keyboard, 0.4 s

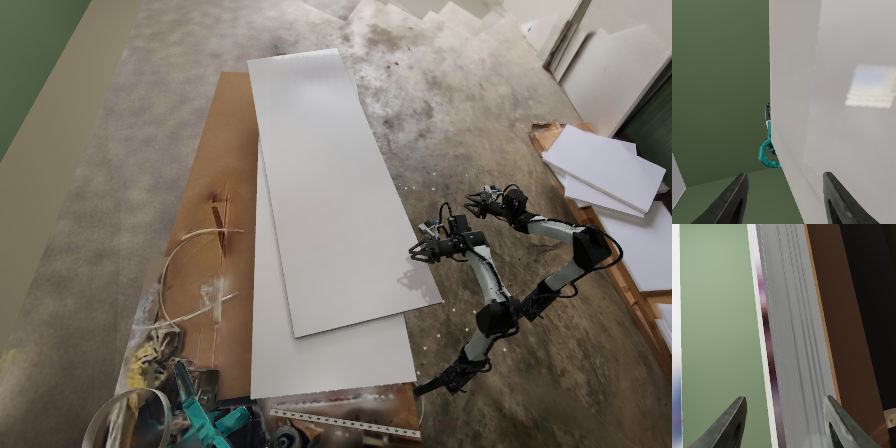R 567 1174 841, -84 23 49, 20 97 -12, 56. L 278 1077 539, -94 32 -5, 32 95 6, 54. Camera 1402, 0 85 52, 100 0 0

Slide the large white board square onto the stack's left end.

R> d9 r1 w7 e2 L> d47 f13 w33 k2 e7 j2
